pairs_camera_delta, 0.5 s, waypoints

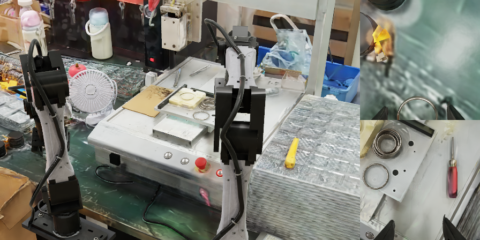R 134 -31 1414, 0 50 86, 100 1 -1, 53. L -381 97 1646, -5 58 81, 100 -3 8, 63. Camera 955, 0 -85 -52

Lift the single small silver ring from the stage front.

R: position x=-49 y=-8 z=+30 rotation rx=-1.1 ry=-3.4 rz=-2.3 grip=+6 | L: position x=+3 y=-14 z=-16 rotation rx=+0.0 ry=+1.0 rz=-0.7 grip=+1
